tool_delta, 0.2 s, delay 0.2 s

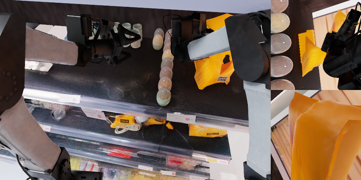R 309 367 569, 94 2 34, 21 -81 -54, 31. L -19 349 504, 86 26 44, 36 -91 -18, 92. Camera 549, -2 76 65, 100 2 0

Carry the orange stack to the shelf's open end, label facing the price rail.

R509472494504502496469 L500500500500500500501
